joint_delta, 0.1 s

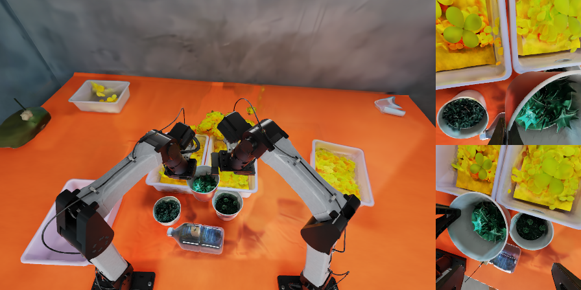R joints 44 109 127 -87 -4 36, 287 -21 280, 21 29 -93, 18 -95 -26, 91. L joints -30 98 94 -71 7 -21, 310 113 204, 17 -23 -96, -18 -96 20, 6. Camera -88 15 834, 66 -1 -75, 2 -100 3

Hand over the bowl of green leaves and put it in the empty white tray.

R476451431517513485501 L565434448487508539499
